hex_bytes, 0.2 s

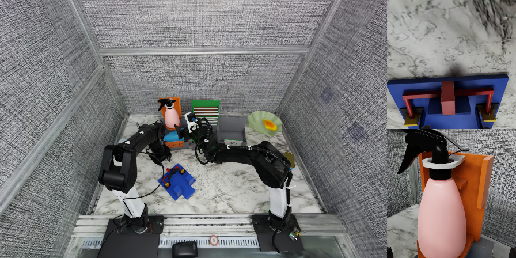R -59 604 576, -58 -2 81, 81 -3 58, 92. L -164 771 434, 20 97 -11, 73 -7 68, 40. Camera 856, -1 75 66, 100 2 0

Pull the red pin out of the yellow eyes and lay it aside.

8008008008008008000027E87F882A8107F17D6925
